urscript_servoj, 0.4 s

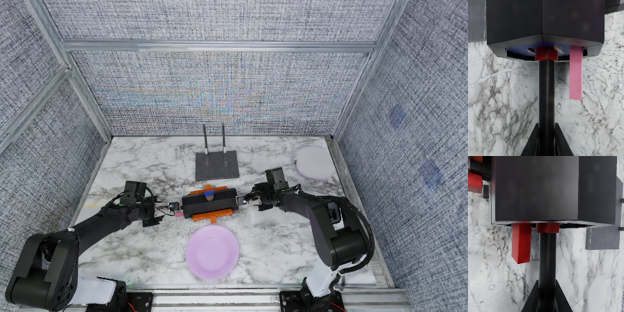R joints 17 99 49 -4 -22 -84, 369 -130 47, 44 51 -74, 81 15 57, 14. L joints -9 81 37 -15 15 72, 307 211 49, 45 -34 -82, -89 -17 -42, 14. Camera -126 -51 887, 65 -1 -76, -1 -100 1
servoj([0.2972, 1.7196, 0.8634, -0.0683, -0.3776, -1.4721]) # right
rq_move(218) # right
servoj([-0.1576, 1.4140, 0.6467, -0.2660, 0.2687, 1.2523]) # left
rq_move(217) # left

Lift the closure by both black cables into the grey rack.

servoj([0.2960, 1.6867, 0.8886, -0.1289, -0.3804, -1.4719]) # right
rq_move(255) # right
servoj([-0.1577, 1.3813, 0.6841, -0.3356, 0.2679, 1.2514]) # left
rq_move(255) # left
